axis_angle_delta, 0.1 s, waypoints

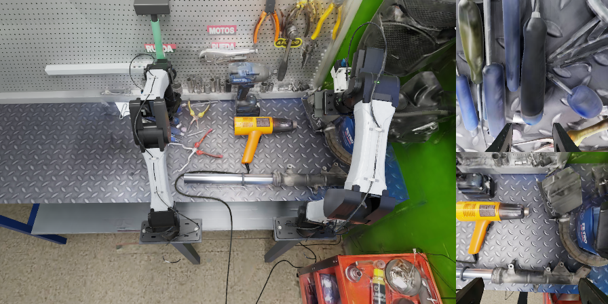R 282 -273 321, 48 0 -88, 1 -100 0, 92. L 462 253 55, 3 0 -100, 94 -35 3, 40. Camera -196 45 949, 47 -2 -88, -2 -100 1

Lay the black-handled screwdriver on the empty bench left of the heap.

right position: 0.0 0.0 0.0
left position: -0.1 0.1 -2.2; rotation: 0.06 0.92 -0.40 2.1; gripper: 4.0
